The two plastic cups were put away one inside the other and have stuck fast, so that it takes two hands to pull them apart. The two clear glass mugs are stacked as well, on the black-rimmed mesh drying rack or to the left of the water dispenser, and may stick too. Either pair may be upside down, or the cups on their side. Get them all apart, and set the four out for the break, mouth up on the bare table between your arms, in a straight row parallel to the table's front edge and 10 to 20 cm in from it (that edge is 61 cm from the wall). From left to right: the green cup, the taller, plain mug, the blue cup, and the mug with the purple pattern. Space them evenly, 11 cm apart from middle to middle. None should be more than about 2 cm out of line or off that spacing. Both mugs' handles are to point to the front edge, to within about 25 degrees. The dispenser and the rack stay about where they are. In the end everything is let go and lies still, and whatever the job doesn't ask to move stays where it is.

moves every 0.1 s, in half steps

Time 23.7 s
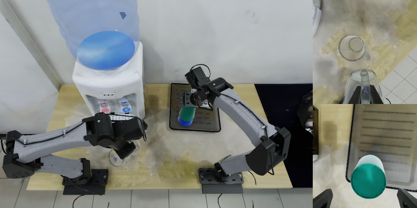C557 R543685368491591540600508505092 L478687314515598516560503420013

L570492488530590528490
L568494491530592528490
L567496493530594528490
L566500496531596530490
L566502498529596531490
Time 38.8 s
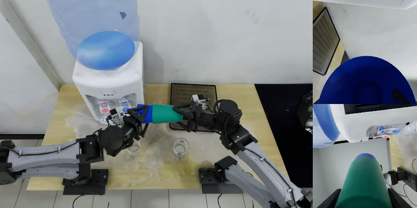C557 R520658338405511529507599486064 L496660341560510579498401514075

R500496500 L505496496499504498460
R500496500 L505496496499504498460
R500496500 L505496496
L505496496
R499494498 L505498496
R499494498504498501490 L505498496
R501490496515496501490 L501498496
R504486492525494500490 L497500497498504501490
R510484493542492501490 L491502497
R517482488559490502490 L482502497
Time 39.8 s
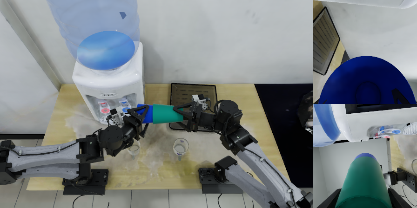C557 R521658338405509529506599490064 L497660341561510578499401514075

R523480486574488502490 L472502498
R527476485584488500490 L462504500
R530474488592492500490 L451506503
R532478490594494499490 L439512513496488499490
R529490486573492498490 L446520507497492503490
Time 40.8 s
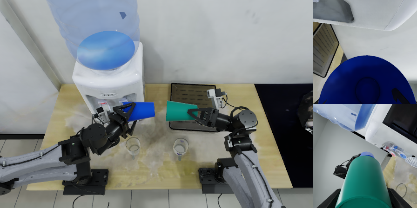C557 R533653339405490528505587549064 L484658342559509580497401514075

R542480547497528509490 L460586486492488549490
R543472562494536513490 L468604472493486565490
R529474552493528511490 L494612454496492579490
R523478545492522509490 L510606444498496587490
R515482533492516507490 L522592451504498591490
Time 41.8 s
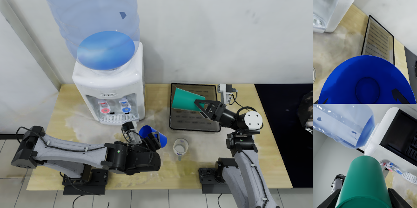C557 R539648346411484542508587549064 L501685327532554577579439510075

R507496517494506502490 L535512512516510569490
R507498517492506502490 L521520514512508557490
R507498517492506502490 L492530515508502546490
R507498517492506502490 L479532513508502537490
R507498517492506502490 L475524508507502529490
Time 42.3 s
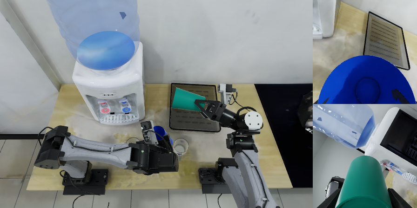C557 R539648345411484542508587550064 L509688328523558578591458504075

R507498517492506502490 L475514506505500523490
R507498517492506502490 L475512506506500519490
R507498517494506502490 L475510506506500519490
R507498517494506502490 L477508505505500517490
R507498515494506502490 L477508505505500517490
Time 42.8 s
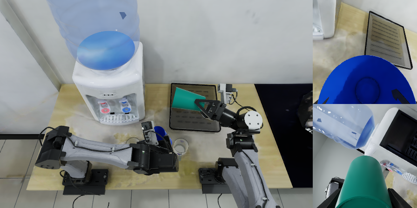C557 R539648346411484543508587549064 L508689328522558578592460503075

R506498513494506502490 L477508505505500517490
R506498513496506501490 L477508505505498517490
R506498511496504499490 L477508505505498517490
R506498511496504499490 L478506505504500513490
R506498511496504499490 L483504505506500511490
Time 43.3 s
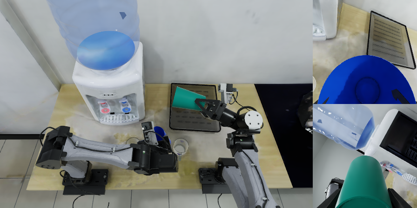C557 R539647346411484543508587549064 L508690328521559578593463503075

R504500511494504500490 L483502505505500509490
R504502511494504500490 L483502505505498509490
R504504511494504500490 L483502505505498509490
R504504511494504500490 L483502505505498509490
R504504511494504500490 L483502505505498509490
R504504511494504500490 L483502505505498509490
R504504511494504500490 L483502505505498509490
R504504511494504500490 L485502505504498507490
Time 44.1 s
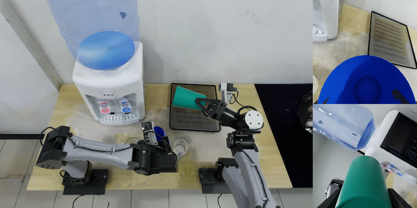C557 R539647347412483544508587549064 L507690328520559579594465503075

R503506510494502500490 L487502504504498505490
R502506506 L490502503
R501506504 L493502504
R501504504 L495502504
R501504502 L494502502
R501504502 L494502502
R501504502 L494512502502500506490
R503504501 L494522502501500510490
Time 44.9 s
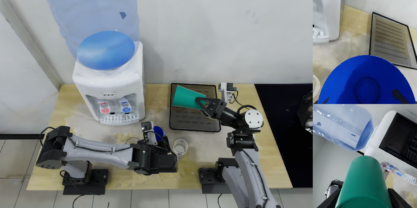C557 R540647347412484545508588547064 L506690328519558579594466503075

R503504501 L493548498502500520490
R501504502 L491572497501502529490
L488584495502502533490
L486586494502502533490
L487576494501502531490
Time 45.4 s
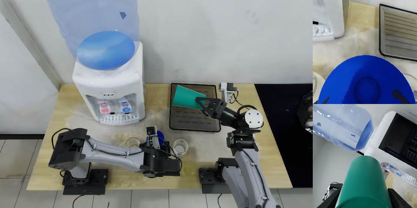C557 R540647347412484545508588547064 L506702328509560579598482503075

L490570495500502527490
L490562495502502525490
L490558495501502523490
L490548495502502518490
L491538497500502515490
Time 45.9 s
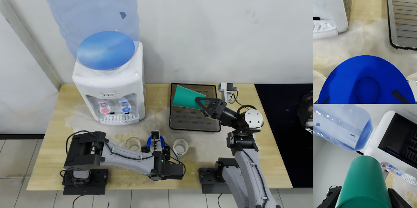C557 R540648348412485545508588546064 L505712328500560580600496503075

L492526496501502510490
L494520495501502508490
L494518495500502506517
L494514495500502506517
L496512495501502504516
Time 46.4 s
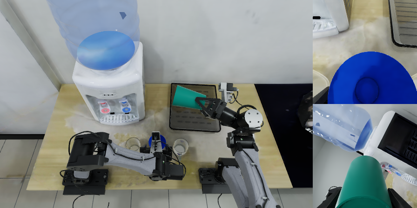C557 R540648348412485545508588547064 L505714328499560580600498503091

L496512493
L496512495
L494512495
L496510495
L496510493
L496498480500508500500
L497486465501512496500
L495468439497524490500
L493448420495530485500
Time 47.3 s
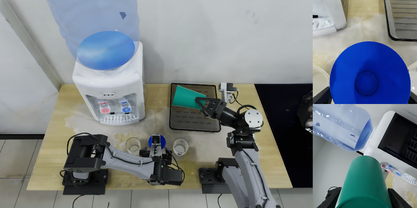C557 R540648348412485545508588547064 L505713323505560580600497496091

L489432420479536488500
L485432427467540494500
L470426457452546501500
L461420477442552504500
L461404502449564493500
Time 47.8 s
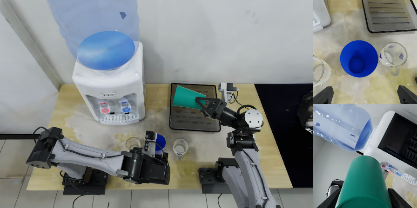C557 R540648348412485545508588547064 L503693316530573562595481476091

L466392513460572481500
L471388509483584468500
L480388504503590457500
R498496501 L491394499527590452500
R496492501503500503490 L502386499544588446500
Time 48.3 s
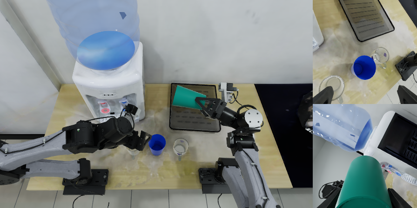C557 R540648348412485545508588546064 L490672326561567543577464447091

R474488504499488509490 L510384497561582447500
R453486504494478514490 L511378496573578447500
R414498500485462518490 L514376491585572450500
R391504495476454518490 L510374491594566453500
R393512486478456516490 L510384493592558460500
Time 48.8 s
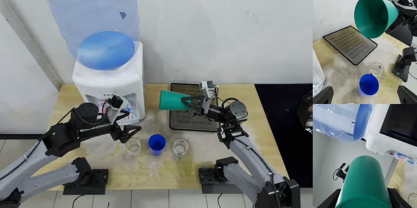C557 R524653348404486525495595531064 L484659333583537543552478418091

R407512485479464513490 L509394495588548466500
R445496486491478511490 L523416493567542474500
R471482488499488511490 L532436490549538482500
R491472492507496510490 L541452485532536488500
R498470494509500508490 L544466486520532490500
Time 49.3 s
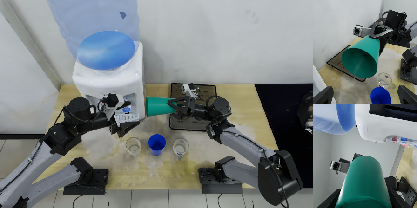C557 R514658347402487514490598520064 L485654336589523538540497409091

R500476494506500506490 L534462483517526488500
R501480496504500507490 L524450478518522484500
R501482496504500507490 L519442473519520481500
R500482494504500507490 L517442474519518481500
R500484494504500505490 L515442476519518481500
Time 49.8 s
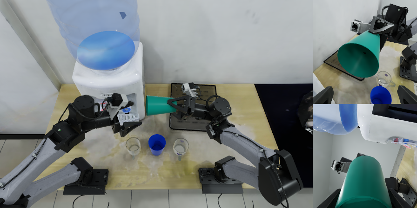C557 R513657347402486514489597520064 L487655337590525536538496408091

R500484494504500505490 L515442476519518481500
R501486496504500505490 L515442476519518481500
R501486496504500505490 L515442476519518481500
R500486494504498505490 L515444476519518481500
R500486494504498505490 L514448477518516484500
R500486494504498505490 L512452479517516486500
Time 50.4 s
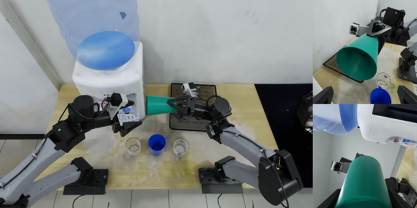C557 R513657347402486514489597520064 L487654337591523535537497407091

R501486496504498505490 L512454479515514487500
R501486496504498505490 L512454479515514487500
R500488494 L510454480514514485500
R501490496 L510454480514514485500
R501490496 L510454480514514485500
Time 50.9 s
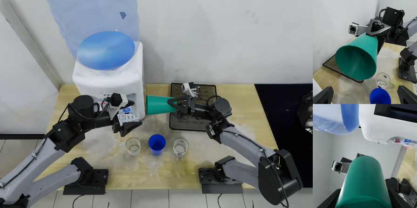C557 R513656347402485514488597521064 L487654337591523535536498407091

R500490494 L511454482515514487500
R501490496 L511456482515512487500
R501492496 L510458484513510488500
R501490496 L508462485513510488500
R501490496 L508464487512510490500
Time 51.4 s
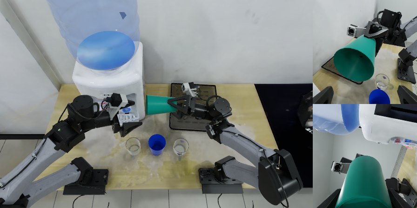C557 R513656347402485514488597521064 L488653336592521533535498406091

R501492496 L508464487512510490500
R501492496 L508466487512508490500
R501492496 L506464487512508490500
R501492496 L506466487512508490500
R501494496 L508468491510508491461
R499498498500500500490 L508468491510508491461
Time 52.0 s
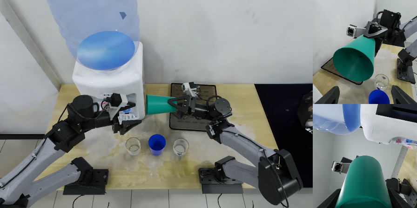C557 R514656347402484514487597522064 L488652336592521533534498406063

R500502500 L513468494508508491478
R498506501 L515466495508506493500
R498506501 L518466498506506494500
R500506500 L519470500506506494500
R500504500 L522476503503506497500
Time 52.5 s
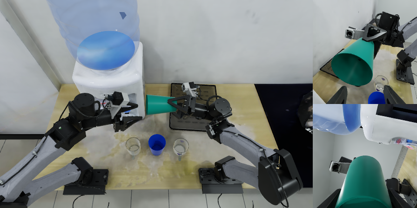C557 R514656347402484514487597522064 L489651336592521532533498406052

R500504500 L526480502503508497500
R500504500 L540484502500510500500
R500504500 L549490501498514501500
R500504500 L558494503497514503500
R500504500 L558496505497514503500
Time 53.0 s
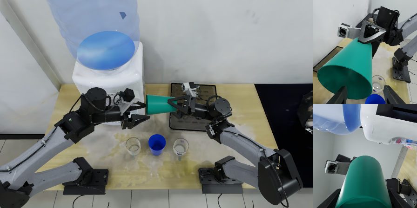C557 R514656347402484514487597522064 L498653338593528524527494404052

R500504500 L553492502498512501500
R500504500 L544488501500510500500
R500504500 L531480499503508497500
R500504500 L521480500505506494500
R500504500 L512482498505504494460
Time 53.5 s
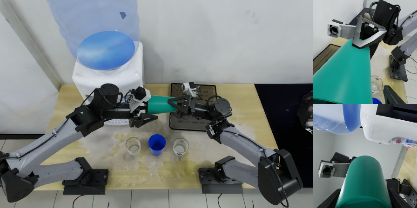C557 R514656347402484514487597522064 L504655339593532519523491403043

R500504500 L510482497505504494460
L510482497505504494467
R499504498 L508484498505502494487
R500506500 L506484500507500496491
R498508501493500498490 L506484505507500496491
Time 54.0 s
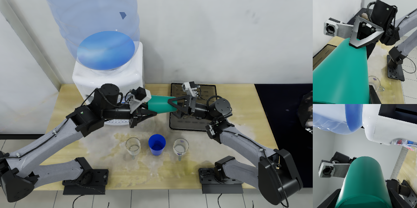C557 R514655347402483514487596524064 L504655337593532516520490403009

R498508501493498498490 L506484505507500496492
R498508501493500498490 L506484505507500496492
R498508501493500498490 L506484505509500495492
R498508501493500498490 L506484505507500496492
R498508501493500498490 L506484505507500496492
R498508501493500498490 L506484505507500496492
R498508501493500498490 L506484505507500496492
R498508501493498498490 L506484505507500496492
R498508501493498498490 L506484505507500496492
R500508500 L506486505507500496492
R500508500495500497529 L506486505507498496492
R500508500495500497529 L506486505507500496492
R516510497497504499524 L504486505507498496492
R534502493507510502500 L502490499
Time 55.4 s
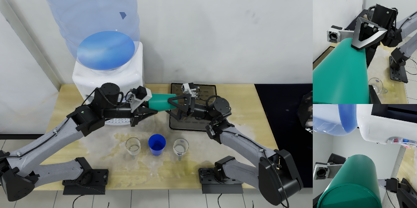C557 R514657347402486515489597519091 L505654339593531519522493403008

R563508488511520503500 L497502497498500501492
R585516490513528502500 L494510495495498504492
R596510505513536500500 L470538493488488516492
R596500518511538496500 L444566490480480529492
R584482532511534494500 L402594477470468543492
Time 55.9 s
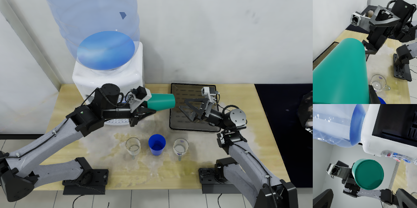C557 R529657349408483535492596527091 L503656340591535523527493404008

R572474536510530493500 L368610462465460553492
R543478524508518493500 L342620454463452560492
R524470509513508494500 L329632450456446565492
R508474493515502495500 L322640448450442568492
R504478492515500495500 L319640444448440569492
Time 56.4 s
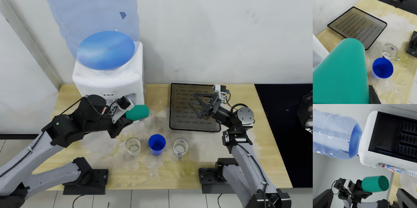C557 R539656354414486549498597525091 L478669334567564539555493417008

R503478491517500495500 L327636440446440568492
R504478492517500495500 L336630435445442566492
R504476492518500496500 L366634434444450562492
R504474492518498496500 L390640432443458558492
R504474492518498496500 L423642436445472557492
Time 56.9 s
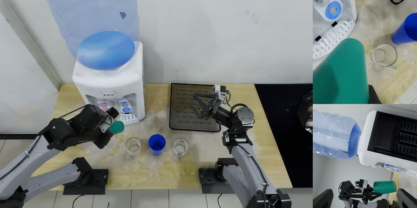C557 R539657354414486549498597524091 L457687327532588534576497436008

R504474492520498496500 L448632443446484555492
R502474493518500496500 L466604454454492546492
R502474493518500496500 L469578462464492539492
R502474493518500496500 L468548466476492524492
R501472491520498496500 L466532467483492518492
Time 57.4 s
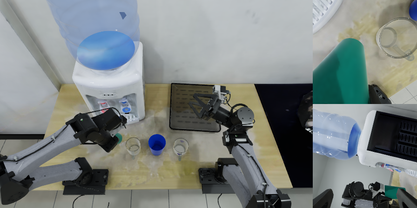C557 R539657354414487549499597524091 L457701324513598516577500436008

R501472491520498496500 L463528470486492515492
R501472491520498496500 L463528470486492515492
R502472493520498496500 L463528470486492515492
R502472493520500496500 L463528470486492515492
R502472493520500496500 L463528470486492515492
R502474493518500496500 L463528470486492515492
R501474491518498496500 L468520472487494512492
R501474491518498496500 L476510478490496509492
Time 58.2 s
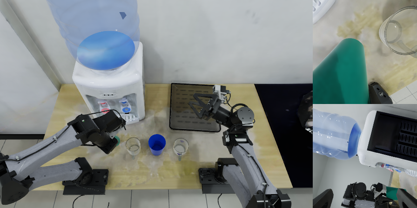C557 R539657354414487549499597524091 L455704322509599513579501438008

R501474491518498496500 L482504485494496506492
R502474493518498496500 L488504487495498504492
R502474493518498496500 L488504489
R502474493518500496500 L488502489
R502474493518500496500 L488502489
R502474493518500496500 L488502489
R501474491520498496500 L488502489
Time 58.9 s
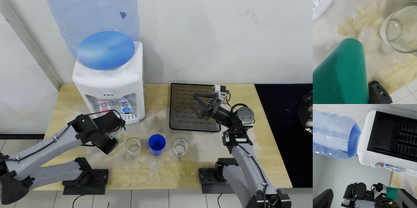C557 R539657354414487549499597524091 L454704322508599513579501439008

R501472491520498496500 L488502489
R501476491518498498500 L490502488
R502478493516500499500 L493502492
R502478493516500499500 L496500495
R502478493516500499500
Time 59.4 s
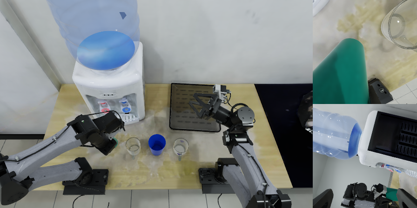C557 R539656354414486549499597525091 L453704321507599511579502439008

R502478493516498497500
R501478491516498497500
R502480493516500497500
R502480493515500500500
R503480495515500500500
R503480495515500500500 L503504497499502503492
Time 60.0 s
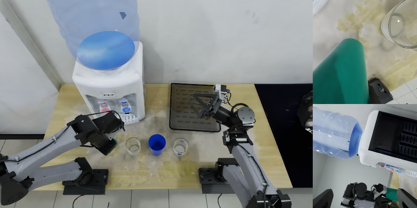C557 R539655354414486548499596527091 L453704321507599511579502439008

R503482495512500498500 L505508494495504506492
R503484495512500498500 L510516491491510511492
R503484495512500498500 L513524488486514517492
R503484495512500498500 L515532487484514522492
R503484495512500498500 L513534488483514524492
